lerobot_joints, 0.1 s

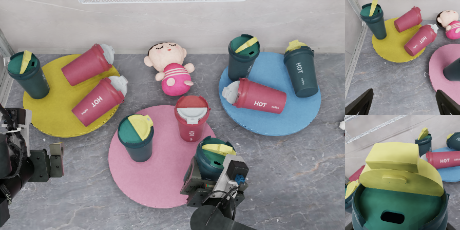R joints 64 81 31 29 59 39, 273 -69 183, 98 6 -19, -2 -94 -35, 78. L joints -2 52 47 -35 -2 -1, 295 299 225, 77 -1 -64, 0 -100 0, 93. Camera -4 -6 866, 51 3 -86, 1 -100 -2
{"right_j1.pos": 64.5, "right_j2.pos": 80.7, "right_j3.pos": 30.7, "right_j4.pos": 29.0, "right_j5.pos": 59.0, "right_j6.pos": 39.3, "right_grip.pos": 83, "left_j1.pos": -2.4, "left_j2.pos": 52.0, "left_j3.pos": 47.2, "left_j4.pos": -34.7, "left_j5.pos": -1.8, "left_j6.pos": -1.3, "left_grip.pos": 100}

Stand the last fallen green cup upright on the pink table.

{"right_j1.pos": 66.4, "right_j2.pos": 90.1, "right_j3.pos": 33.2, "right_j4.pos": 49.7, "right_j5.pos": 65.5, "right_j6.pos": 20.0, "right_grip.pos": 58, "left_j1.pos": -2.4, "left_j2.pos": 52.0, "left_j3.pos": 47.2, "left_j4.pos": -34.7, "left_j5.pos": -1.8, "left_j6.pos": -1.3, "left_grip.pos": 100}
